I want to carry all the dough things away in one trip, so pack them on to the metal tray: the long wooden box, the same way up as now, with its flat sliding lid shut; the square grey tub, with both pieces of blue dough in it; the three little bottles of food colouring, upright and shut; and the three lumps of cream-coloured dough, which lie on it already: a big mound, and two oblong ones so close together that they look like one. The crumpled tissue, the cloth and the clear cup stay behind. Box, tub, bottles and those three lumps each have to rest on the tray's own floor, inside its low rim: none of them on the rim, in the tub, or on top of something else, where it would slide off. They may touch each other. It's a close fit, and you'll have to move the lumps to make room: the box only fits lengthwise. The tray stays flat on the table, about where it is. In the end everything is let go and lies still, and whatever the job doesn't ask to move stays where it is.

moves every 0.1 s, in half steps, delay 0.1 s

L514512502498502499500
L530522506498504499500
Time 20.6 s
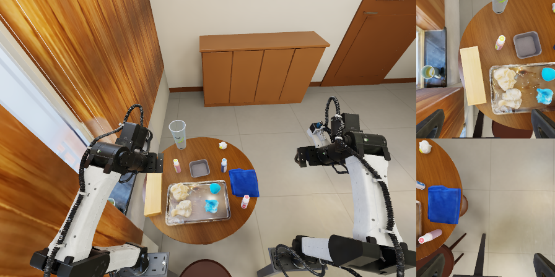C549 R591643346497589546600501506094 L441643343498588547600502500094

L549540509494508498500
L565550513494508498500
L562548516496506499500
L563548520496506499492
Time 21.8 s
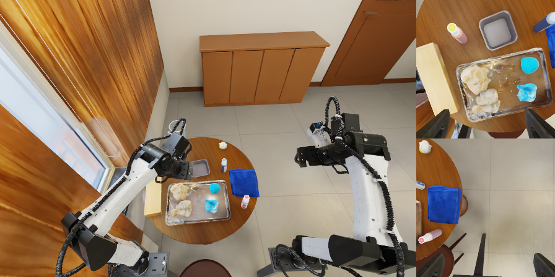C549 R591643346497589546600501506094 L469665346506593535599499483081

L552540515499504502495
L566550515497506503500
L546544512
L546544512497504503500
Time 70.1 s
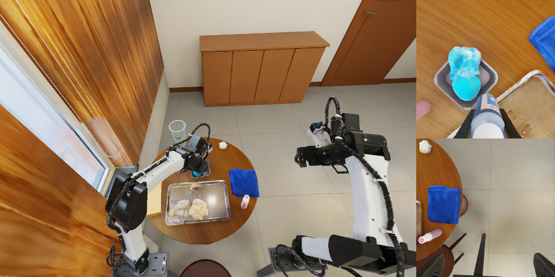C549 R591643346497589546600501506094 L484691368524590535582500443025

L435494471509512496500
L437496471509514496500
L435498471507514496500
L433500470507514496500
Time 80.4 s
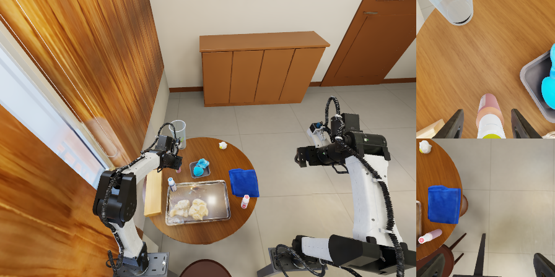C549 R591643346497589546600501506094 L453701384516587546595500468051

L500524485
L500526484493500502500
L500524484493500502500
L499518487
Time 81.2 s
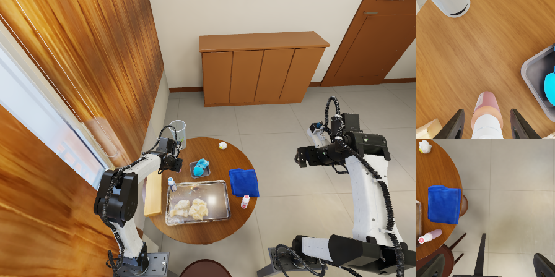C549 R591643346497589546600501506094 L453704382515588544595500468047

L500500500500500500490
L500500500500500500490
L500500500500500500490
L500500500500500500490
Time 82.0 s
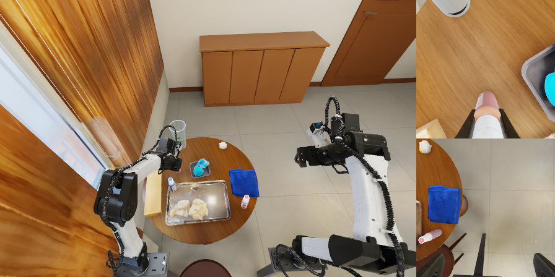C549 R591643346497589546600501506094 L453704382515588544595500468023

L500500500500500500495
L500500500500500500495
L500482500500500500495
L500466500500500500505
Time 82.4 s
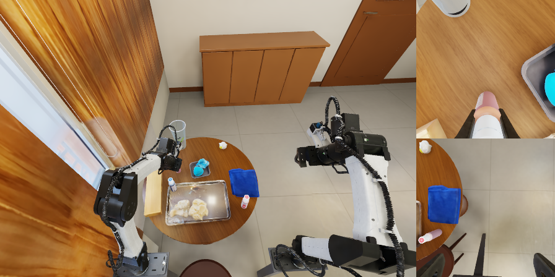C549 R591643346497589546600501506094 L453704382515588544595500468023

L501444498
L502422499
L524416488502496499500
L544418472504492499500
L564432453502488499500
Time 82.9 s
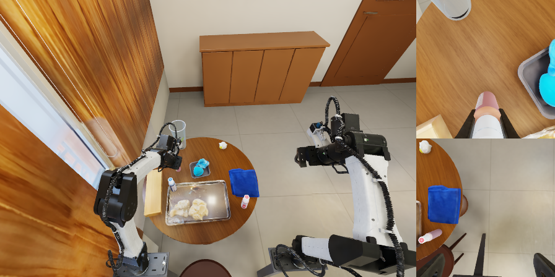C549 R591643346497589546600501506094 L455699381514589543595500469023

L570440446505484497500
L562450446505480497500
L550464436502476499500
L541472430502472501500
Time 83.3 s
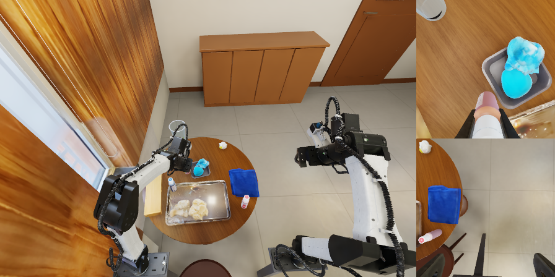C549 R591643346497589546600501506094 L469695373513589544596500472023

L533474430502470501500
L507476423502466499500
L482476419504464499500
L470474441504470499500
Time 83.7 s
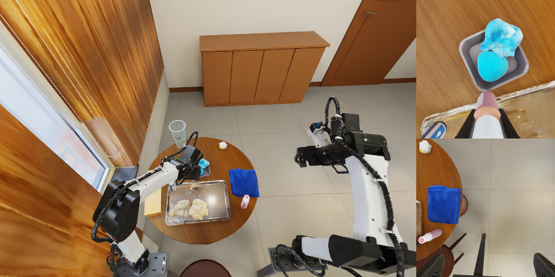C549 R591643346497589546600501506094 L475697361508590544599500483023

L450474452506472500500
L437478457506474500500
L423486447504476501500
L421482455506478500500
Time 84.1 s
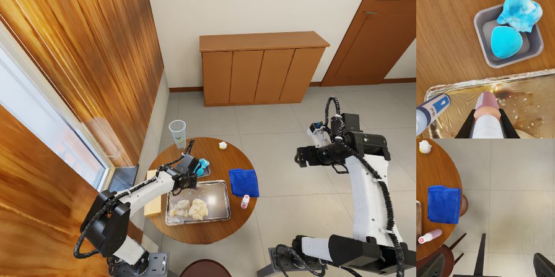C549 R591643346497589546600501506094 L469698352503590544600500494023

L424482466508480500500
L428486475506482500500
L440486482506486500500
L454482488508490500500
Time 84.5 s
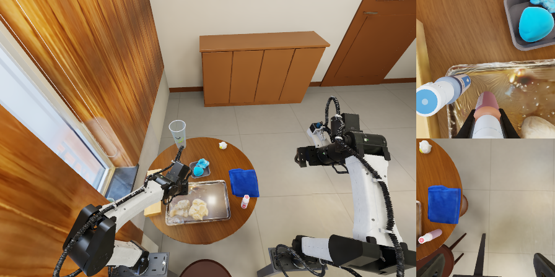C549 R591643346497589546600501506094 L459699346499590544600500502023

L463484490508492500500
L470486496508494500500
L473486499508494500500
L475486502509494498500
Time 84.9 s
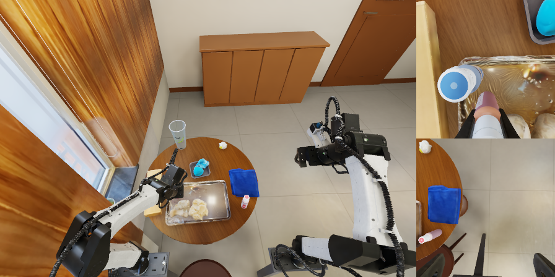C549 R591643346497589546600501506094 L455701344497590543600501505023

L477484502511496499500
L476482504511496499500
L479482503511496499500
L482480506509498498500
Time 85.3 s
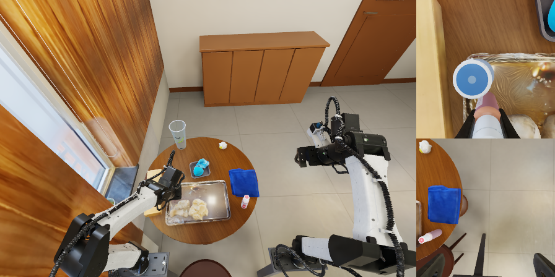C549 R591643346497589546600501506094 L453702343496590543600500507023

L486480505508500500500
L490480506508500500500
L493480504508502500500
L493480504508502500500
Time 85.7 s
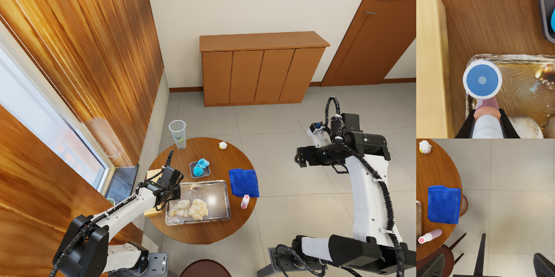C549 R591643346497589546600501506094 L452702343496590544600500508023

L493480504506502500500
L492482506506500500500
L495488505
L498494501
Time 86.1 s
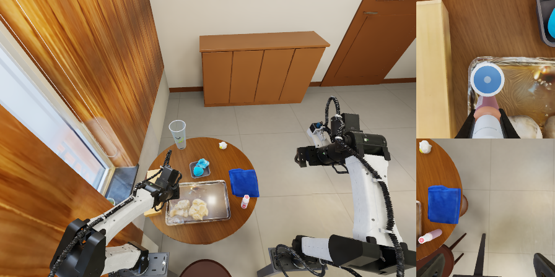C549 R591643346497589546600501506094 L451700343497589546600499508023

L499496502
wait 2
L496500507
L494500515
L496510515
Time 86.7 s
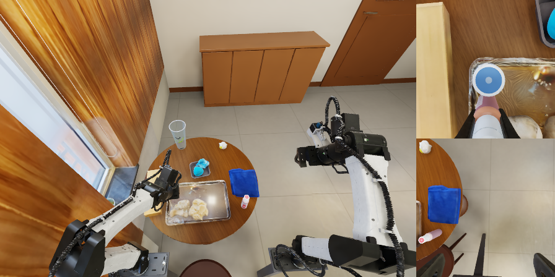C549 R591643346497589546600501506094 L450700343496588546600500508023

L500518515
L505518512
L505520505
L502520501
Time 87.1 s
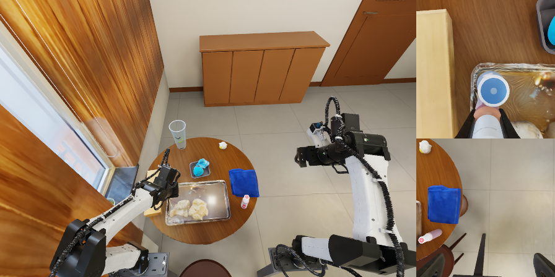C549 R591643346497589546600501506094 L450699345497587549600499508023

L502520499
L502520499
L501520498
L501518496
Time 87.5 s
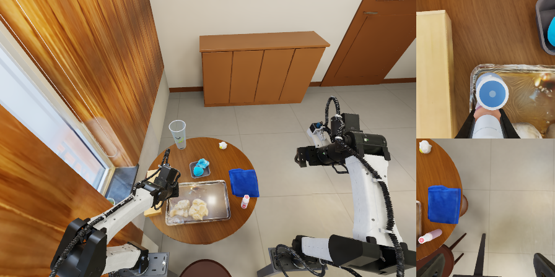C549 R591643346497589546600501506094 L450701346497588548600499508023

L501510498
L502502501499502498529
L502500501501502498529
L504500499499502498517
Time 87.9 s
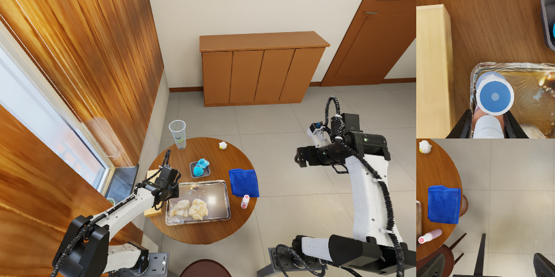C549 R591643346497589546600501506094 L450702346496588548600500508050

L505502497
L503502497
L503502497
L502492492
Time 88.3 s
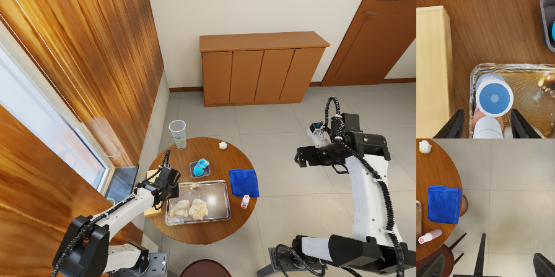C549 R591643346497589546600501506094 L450702346497588547600499508051

L501482488
L501470482
L502458476
L502430468
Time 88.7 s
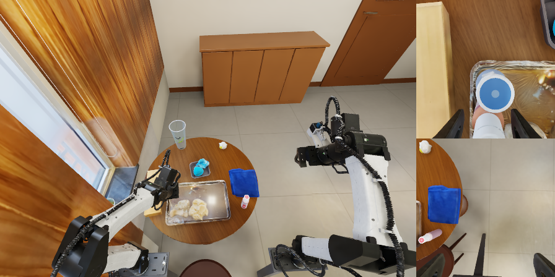C549 R591643346497589546600501506094 L449701344497589546600500508051

L504406462
L507402458
L501412455
L500432475494492498500
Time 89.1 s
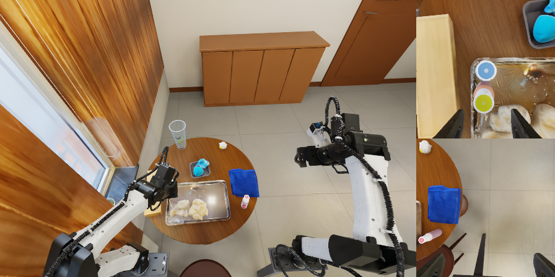C549 R591643346497589546600501506094 L452688341500587549600497505051

L501442498491490496500
L510456534490488489495
L521476555486490484495
L522492557484490481491
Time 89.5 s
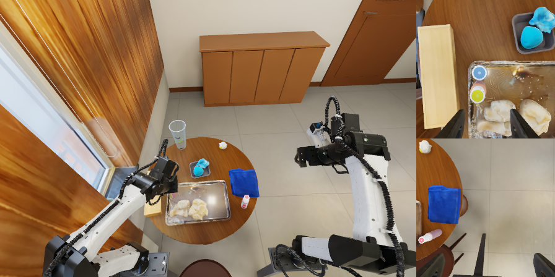C549 R591643346497589546600501506094 L454681345502589546600494508046

L530498561485490478490
L536496567488492474490
L539496574491492471490
L539500580491490471490
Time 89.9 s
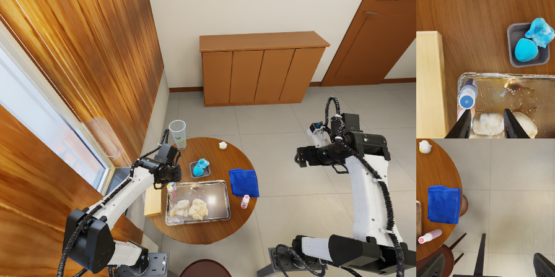C549 R591643346497589546600501506094 L457684356508592538598486512032

L542502583493490469491
L545502588496490468495
L535496563500492475500
L534504560500492477500
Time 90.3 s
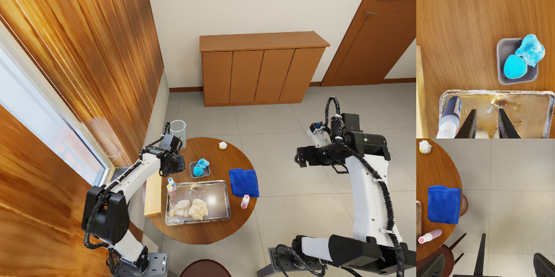C549 R591643346497589546600501506094 L462688368517593533596477516023

L535514563500492477500
L538526578498492475500
L531544564499492479500
L525544548502492484500
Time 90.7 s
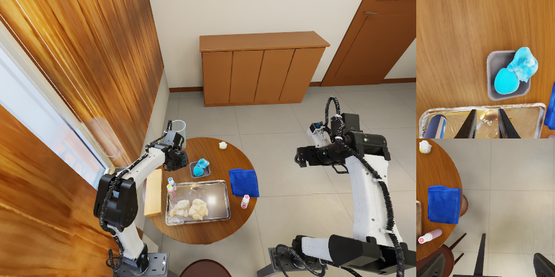C549 R591643346497589546600501506094 L465695376523592531593470519023

L522536535504494486500
L518534525503494488500
L513530514500496492500
L509532506498496493500
